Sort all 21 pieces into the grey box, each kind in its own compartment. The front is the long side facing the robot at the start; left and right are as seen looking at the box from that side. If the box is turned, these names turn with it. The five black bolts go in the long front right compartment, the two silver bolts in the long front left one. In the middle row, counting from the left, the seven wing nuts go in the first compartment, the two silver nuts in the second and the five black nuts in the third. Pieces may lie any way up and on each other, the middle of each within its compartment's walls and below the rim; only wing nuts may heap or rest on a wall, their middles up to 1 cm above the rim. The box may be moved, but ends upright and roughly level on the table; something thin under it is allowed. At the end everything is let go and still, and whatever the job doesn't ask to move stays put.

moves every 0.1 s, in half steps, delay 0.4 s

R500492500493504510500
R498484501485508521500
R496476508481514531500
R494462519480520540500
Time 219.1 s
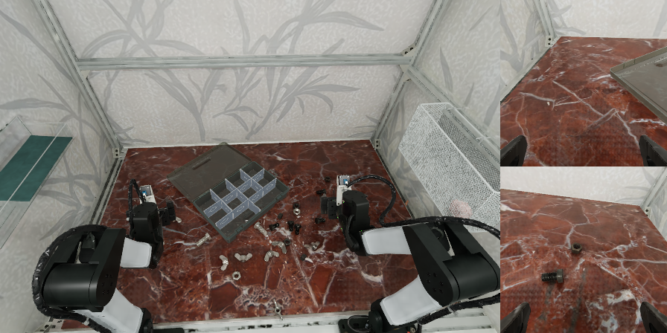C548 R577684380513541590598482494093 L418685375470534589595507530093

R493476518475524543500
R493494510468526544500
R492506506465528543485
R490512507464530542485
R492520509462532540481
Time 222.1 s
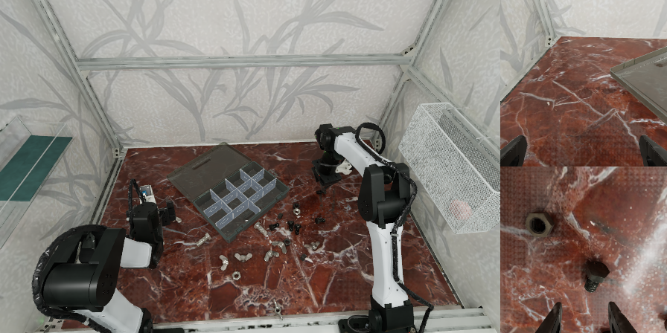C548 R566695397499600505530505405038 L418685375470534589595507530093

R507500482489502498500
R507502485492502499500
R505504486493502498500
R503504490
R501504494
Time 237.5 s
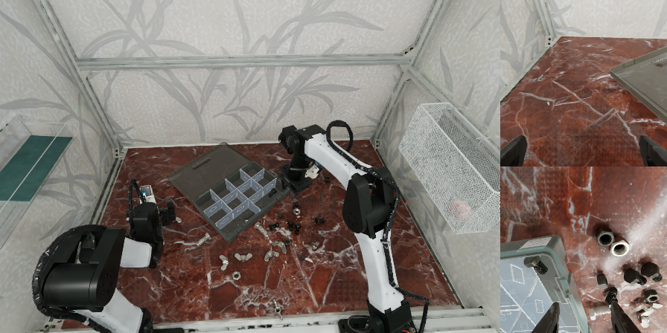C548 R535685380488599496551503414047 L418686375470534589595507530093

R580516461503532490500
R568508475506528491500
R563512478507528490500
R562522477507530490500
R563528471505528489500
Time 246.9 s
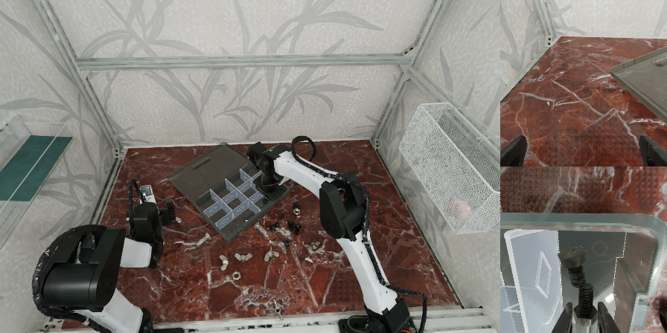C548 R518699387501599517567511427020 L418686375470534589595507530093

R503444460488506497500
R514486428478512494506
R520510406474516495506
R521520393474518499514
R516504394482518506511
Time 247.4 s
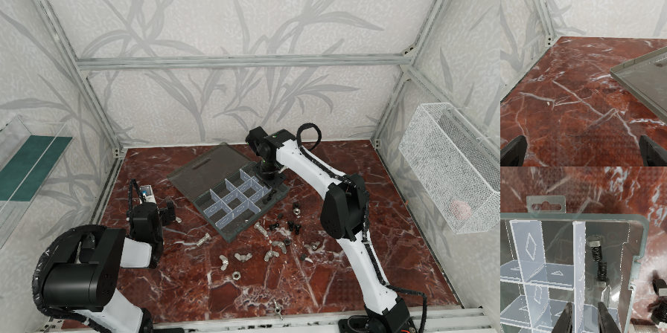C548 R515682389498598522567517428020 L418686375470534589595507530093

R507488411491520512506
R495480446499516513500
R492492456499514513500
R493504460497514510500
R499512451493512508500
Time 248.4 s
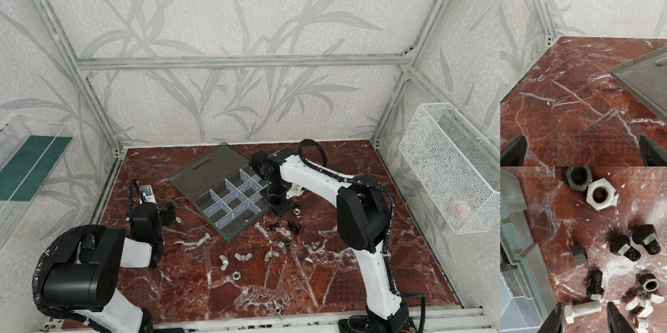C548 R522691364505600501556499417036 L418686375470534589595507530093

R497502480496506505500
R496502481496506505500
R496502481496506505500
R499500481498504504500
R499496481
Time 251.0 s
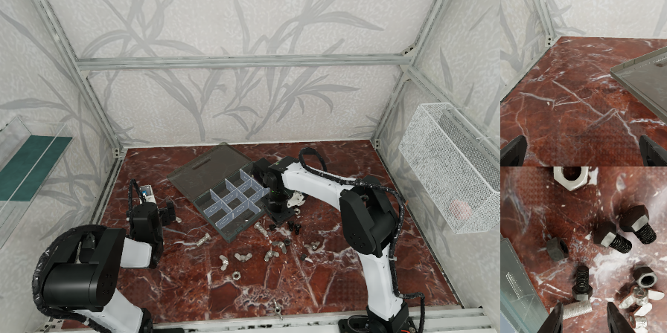C548 R522695359501600499550499414036 L418686375470534589595507530093

R499530513
R501532512
R502536509
R502538509
R500538510
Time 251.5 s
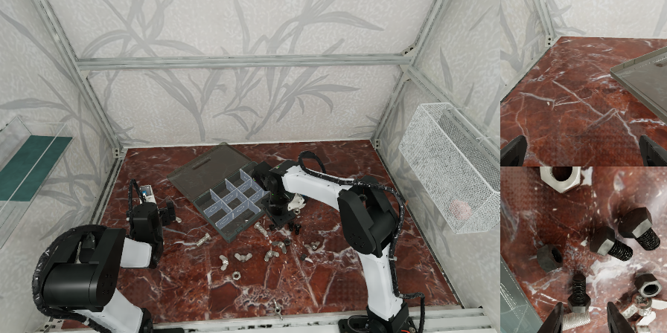C548 R522697359501600499549499413036 L418686375470534589595507530093

R502534509
R502532509
R503530508
R502528506
R504528505
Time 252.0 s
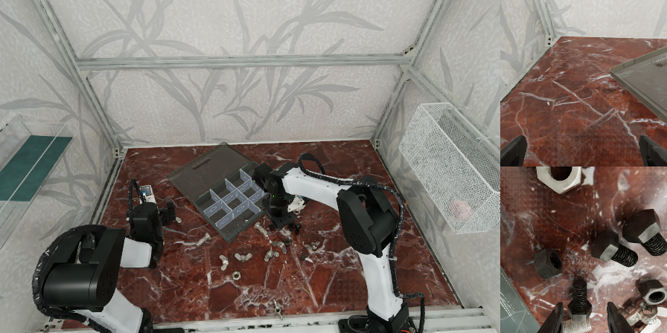C548 R522699359500600500549500413036 L418686375470534589595507530093

R504528505
R504524505
R502514503
R500504503
hold
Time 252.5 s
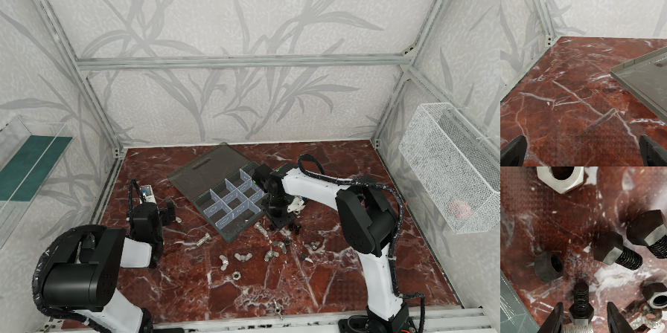C548 R522701359500600500549500413036 L418686375470534589595507530093

hold
hold
R500498500500498500464
R500496500500498500464
R500496500500498500484
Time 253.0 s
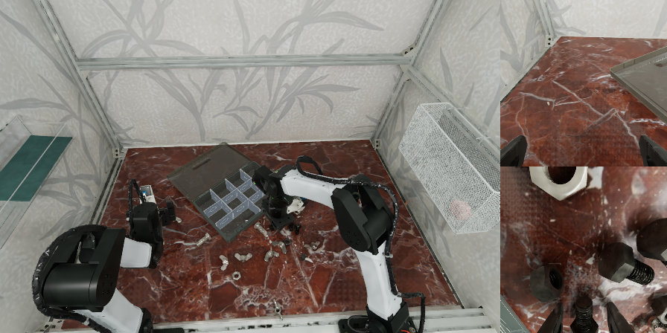C548 R522704360500600499548499412036 L418686375470534589595507530093

R500494500500500500488
R500470500500500500488
R499446498500500500488
R498418501500496500490
R495398504502492503490
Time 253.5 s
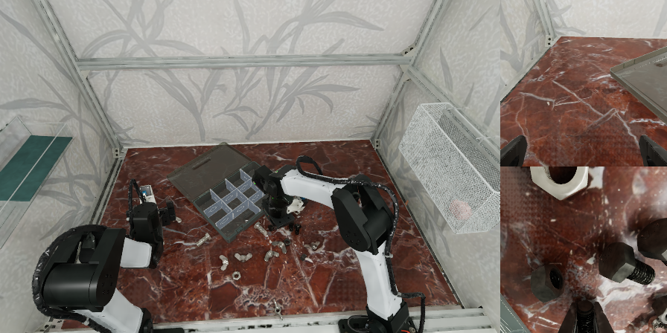C548 R522703360500600499548499412013 L418686375470534589595507530093

R499406506505476504490
R502420503506460505490
R504430509508450507490
R501434519510444507490
R497436530513440511490
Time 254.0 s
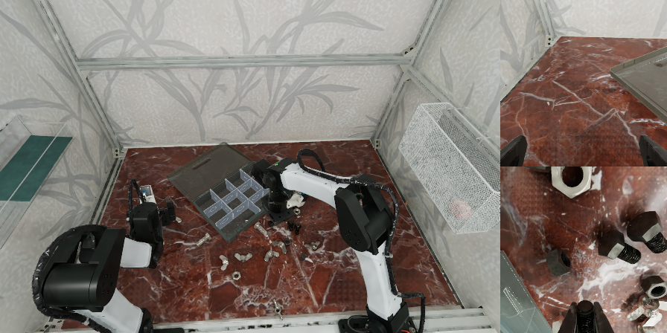C548 R522696361501600498549498413013 L418686375470534589595507530093

R495438534514438509490
R494442536514436509490
R494448539514436509490
R492456540513436508490
R492464540515436507490
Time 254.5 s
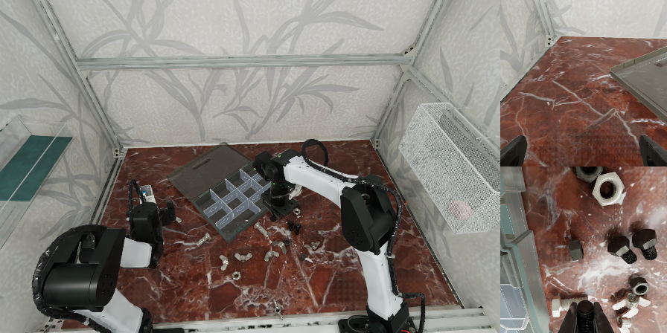C548 R523690363500600499571500429013 L418686375470534589595507530093

R492472540514436505490
R492482540512436503490
R490486544512436503490
R490486544512436503490
R490484544514436502490
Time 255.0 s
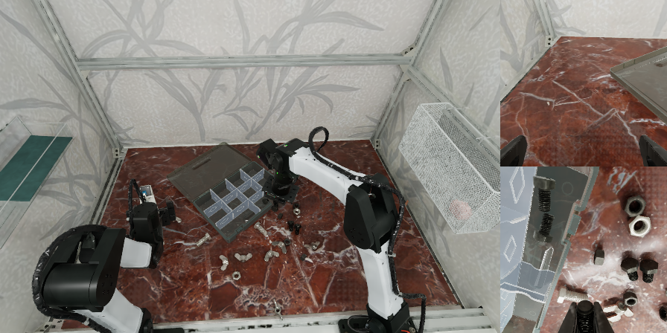C548 R523684370495600505591506458013 L418686375470534589595507530093

R490484544515436504490
R490486544517436503490
R489488545517436503490
R486490548517436503490
R482490550520436503490
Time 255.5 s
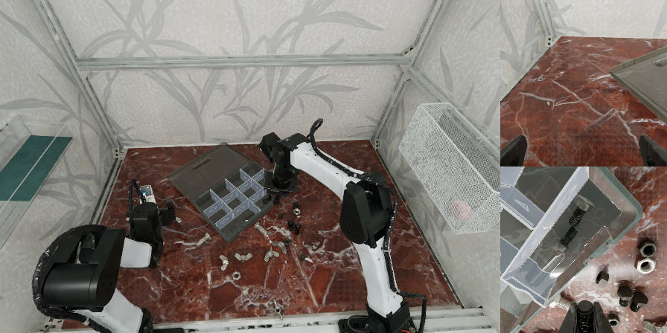C548 R523683377493599508599508492013 L418686375470534589595507530093

R483492547520436503490
R484494546521436505490
R483498545522438503490
R482502543524438505490
R480518537522446503490
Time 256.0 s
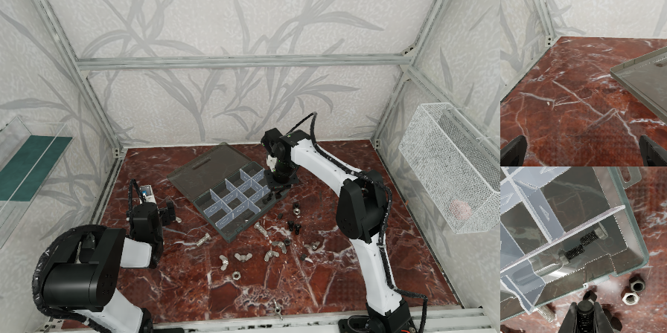C548 R523684383491599510596506528013 L418686375470534589595507530093

R481536529518454504490
R483546520512468503490
R482538523512480506490
R481530524510488507490
R482538523510492507490
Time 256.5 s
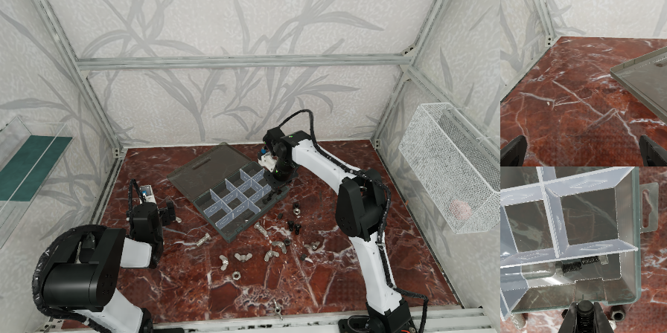C548 R523687388487598515582502558013 L418686375470534589595507530093

R482544523508494507490
R482550523508494507490
R481556524506494505490
R481560524506494505490
R481566524506494505490
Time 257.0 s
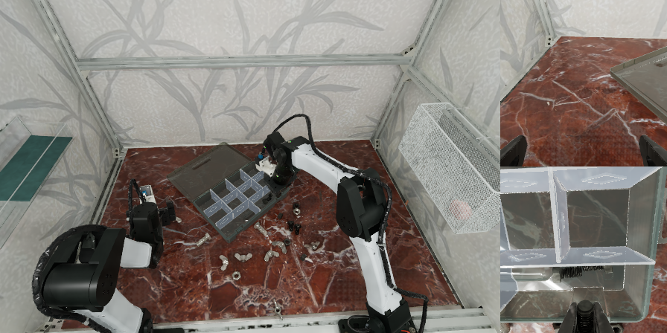C548 R522691388486598515576500565013 L418686375470534589595507530093

R481568524506494505490
R481568524505494504490
R481568524504494505490
R481566524504496505490
R481566524504496505490
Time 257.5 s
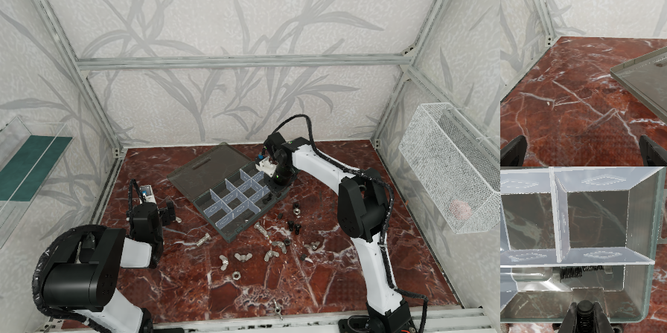C548 R522691388486598517576500565013 L418686375470534589595507530093

R482566526504496505490
R481566524504496505490
R481566524504496505490
R481566524504496505490
R482546523504496505490
R484526522504496505490
R484490519504496505490
R486456515504496505490
R488430514504494505490
R490408507505494506490
R481422491502494509490
R474450475495494511490
R463482463491494512490
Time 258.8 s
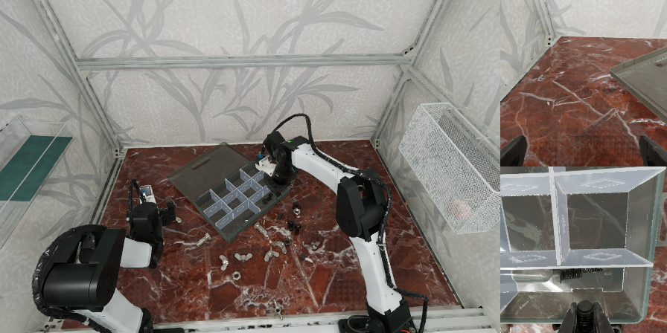C548 R522689389486598516576500565013 L418686375470534589595507530093

R454492464492494513490
R446496467496494515490
R449500471498494514490
R461492484501498512490
R465484496505498514490
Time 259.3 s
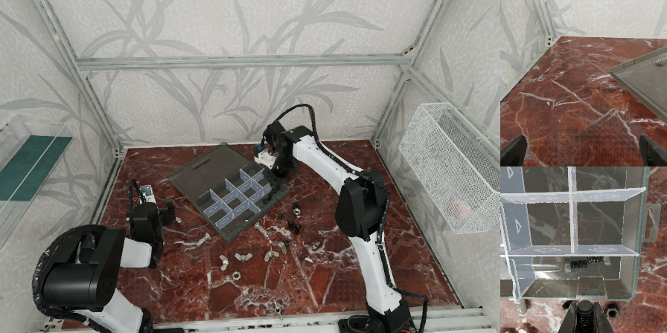C548 R520681388483598514575503566013 L418686375470534589595507530093

R468484501506500515490
R470488500505498514490
R469490498505498514490
R467486499506496515490
R466490498505496514490
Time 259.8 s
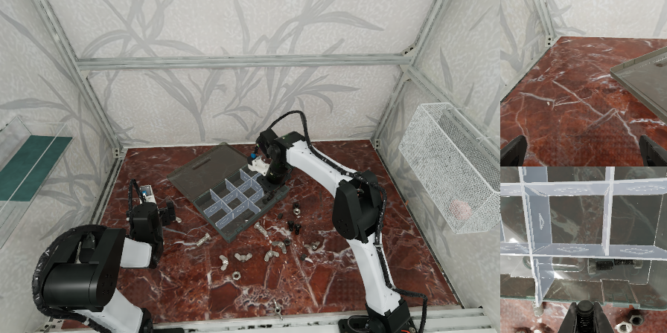C548 R515685383481598508573508567013 L418686375470534589595507530093

R470484500505498514490
R472478503507498512490
R475478503507498512490
R477478502505498511490
R478478501505498511490
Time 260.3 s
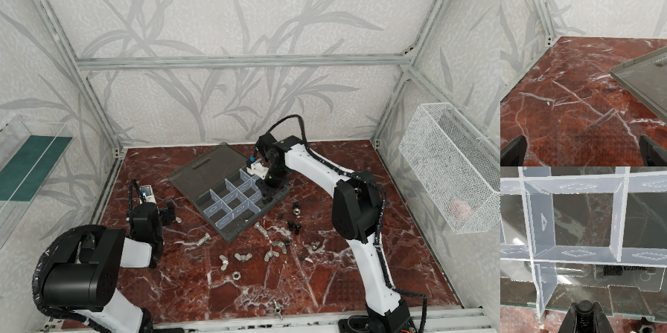C548 R514688381480598507573511567013 L418686375470534589595507530093

R480476503507498510490
R481478501506498508490
R487478502505498506490
R492478503505498506490
R498478504505500504490
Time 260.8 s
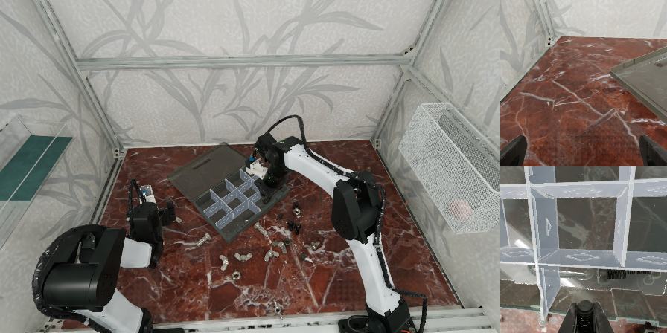C548 R512688381478597507573512567013 L418686375470534589595507530093

R501482504
R502490503
hold
R503506500
R503508500
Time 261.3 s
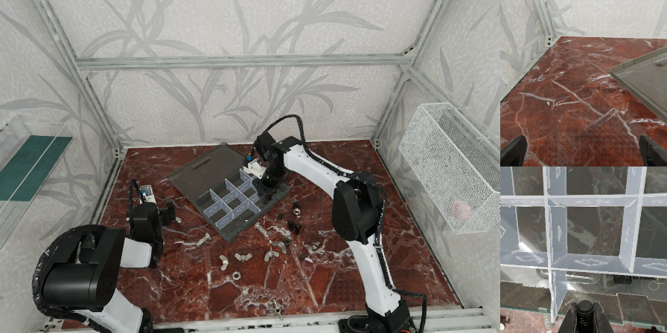C548 R510686381474596508572513568013 L418686375470534589595507530093

R503508500
R503508500
R503508500
R503508500
R503506500
R503506500
R503506500
R503506500
R503506500
R502506499
R502506499
R499530498
R494550499
R494550499
R490550503
R485546506
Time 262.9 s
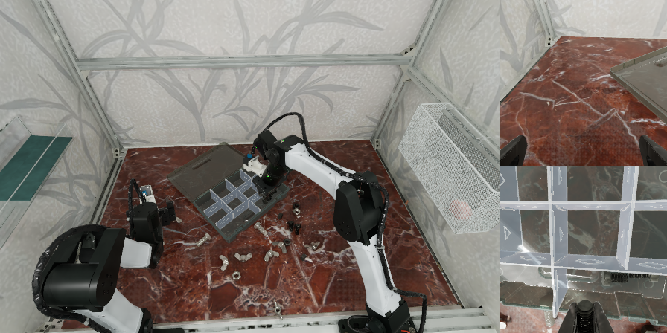C548 R510685382474596510572512568013 L418686375470534589595507530093

R486546505
R487542502
R487536502
R485532503
R486530501
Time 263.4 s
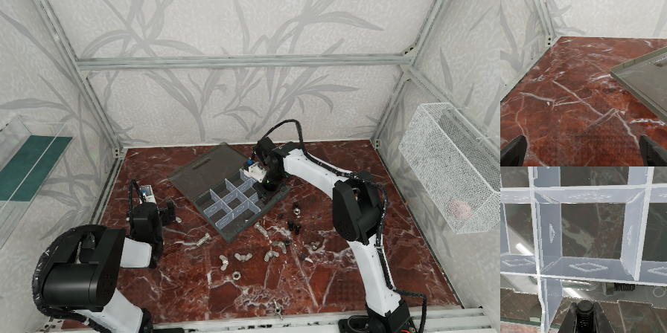C548 R510692381475596509572512568013 L418686375470534589595507530093

R487534499
R489534498
R489534498
R490528497
R490520497
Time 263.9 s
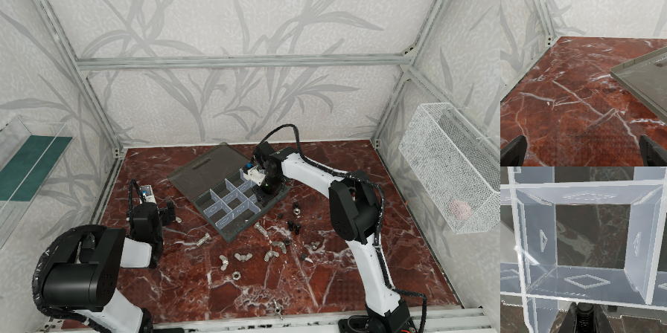C548 R510696382474596510572512568013 L418686375470534589595507530093

R490516497
R492514499
R493514498
R493514498
R495514496
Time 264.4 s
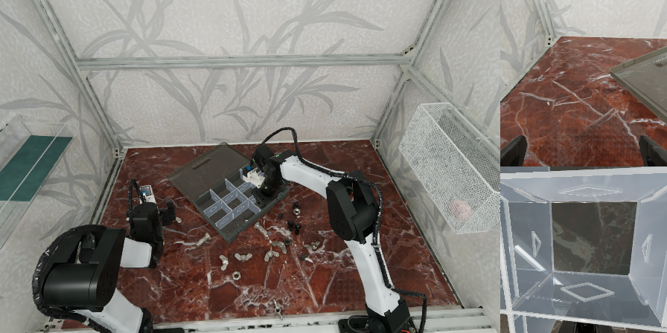C548 R509699382475596510572512568013 L418686375470534589595507530093

R496510495
R499504498
hold
hold
hold
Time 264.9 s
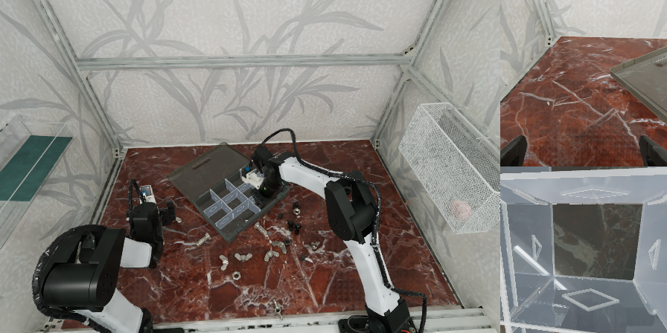C548 R508701382474596510572512568013 L418686375470534589595507530093

R498498501500500500514
R501496502500500500508
R501496502500500500506
R500494500
R503470500
R508446501
R511412502
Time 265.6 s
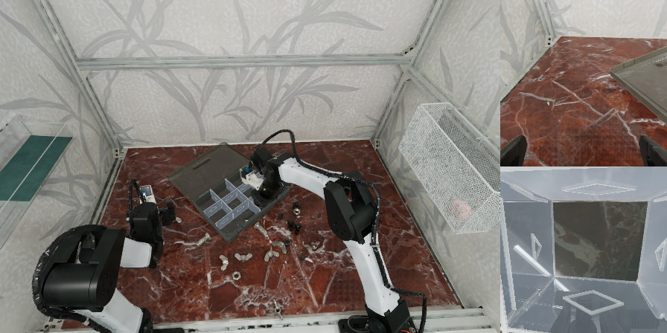C548 R508701381475596509572512568022 L418686375470534589595507530093

R517384500
R526388491502496499500
R536400481501492494500
R563432464502486489527
R578452455505480486527
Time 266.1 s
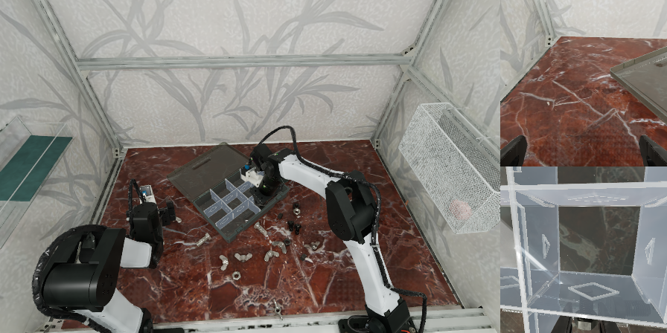C548 R508696382475596509572513568020 L418686375470534589595507530093

R572464457506482488515
R570484461506480488514
R565504467509478488514
R566520464508478487508
R549526479510478490500
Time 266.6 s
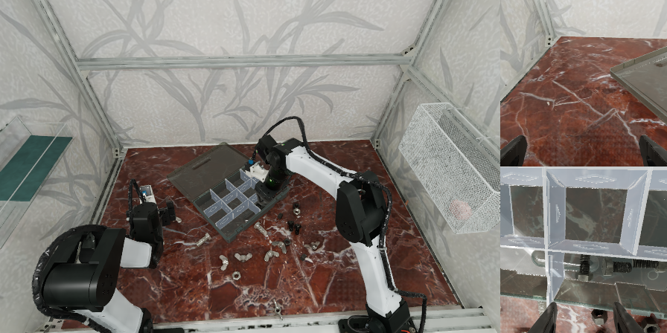C548 R515687377479598506569510572047 L418686375470534589595507530093

R528522497512482493500
R515514507513484498500
R507512510512490499500
R504512509510492500500
R503512508508494501500
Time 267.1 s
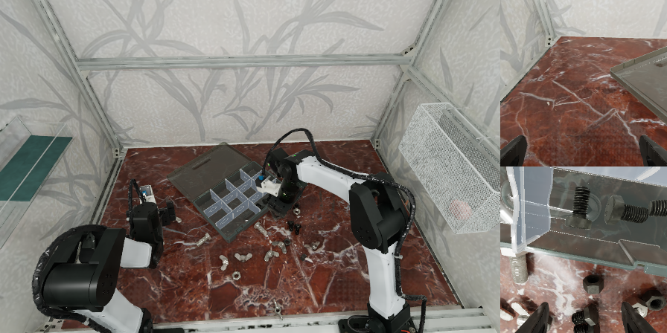C548 R526694369488599503561505579060 L418686375470534589595507530093

R504514505506496501500
R504514502
R504514502
R506518501
R506522498
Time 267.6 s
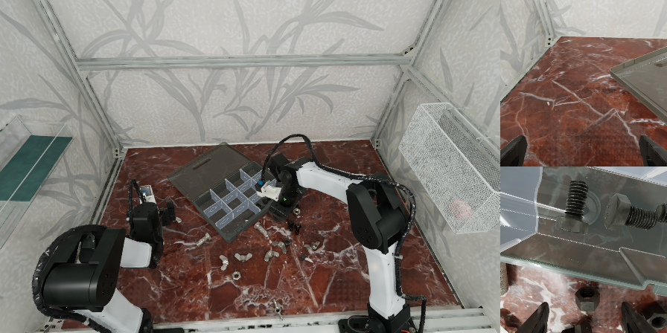C548 R526699370488599507558502581060 L418686375470534589595507530093

R509522496
R511518495
R511512495
R509510496
R510510493
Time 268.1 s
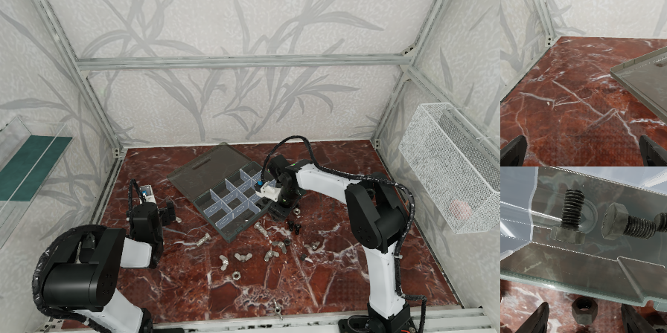C548 R526701371487599509558500582060 L418686375470534589595507530093

R510510493
R510508493
R506504495
R505502496
hold
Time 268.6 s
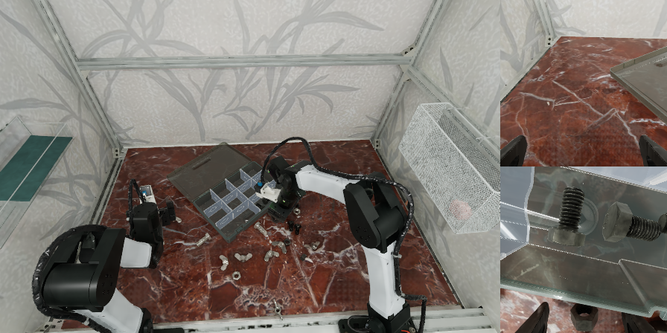C548 R526702371487599509558500582060 L418686375470534589595507530093

hold
hold
hold
R502498499499500498460
R502496499499500498460
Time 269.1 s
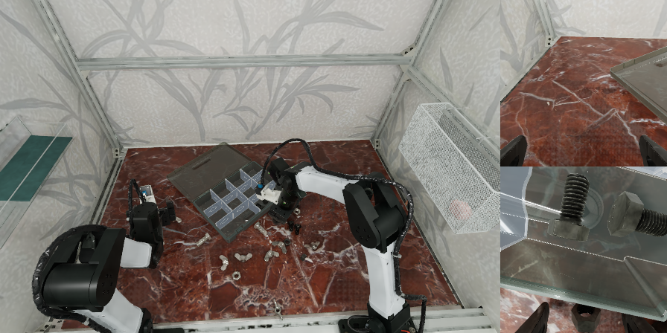C548 R526703370488599508557500582060 L418686375470534589595507530093

R502496499499500498460
R500494500500500500477
R500494500498500501478
R500492500500500500478
R503472498500500500478
R505450496
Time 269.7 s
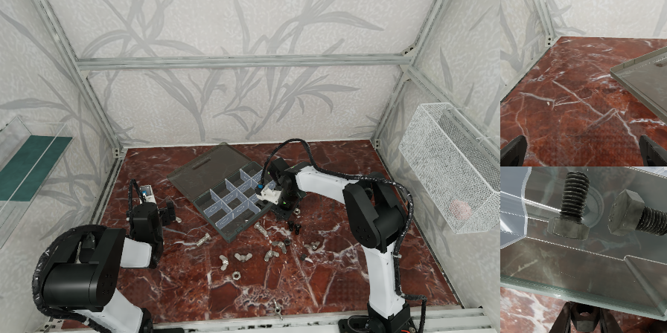C548 R527703370488599508557500582023 L418686375470534589595507530093

R506426495
R502404503505502504490
R484394519512506509490
R470392530517512513490
R452402543518514514490
R441412548516518515490
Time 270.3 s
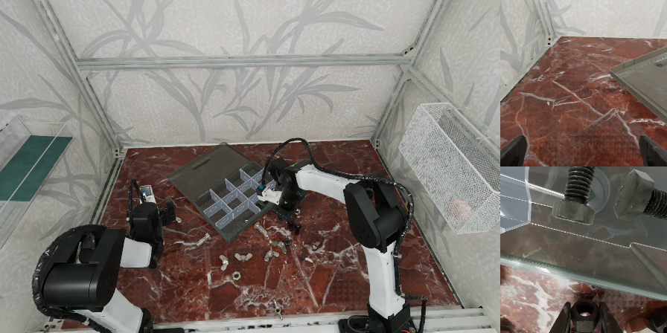C548 R528701368491599504557502582023 L418686375470534589595507530093

R434424549515516514490
R427448546509516513490
R428470543505518511490
R426474547505518511490
R446476535506516508490
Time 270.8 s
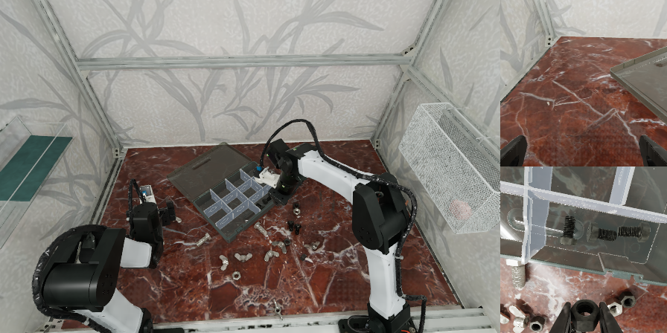C548 R522685376485598513561499579022 L418686375470534589595507530093

R443476537508516511490
R440480539508516511490
R438482543509516513490
R441500538509514513490
R453514527507514512490
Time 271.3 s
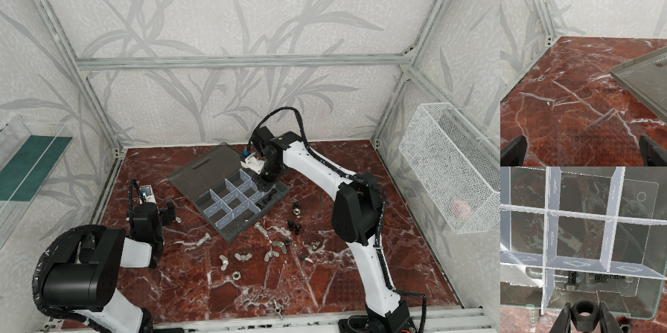C548 R510681385481596519567499574022 L418686375470534589595507530093

R461534524507512510490
R461542528510510510490
R466538525510506510490
R468538521510504510490
R469532522510502510490
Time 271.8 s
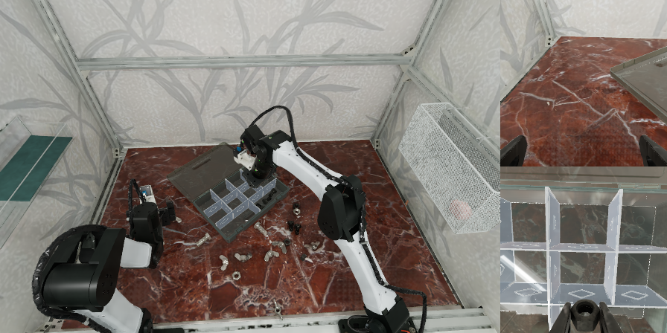C548 R503683391479595522573500569022 L418686375470534589595507530093

R469526522510502510490
R471520521510502510490
R473516517509502508490
R473516515508502507490
R473512515508502507490
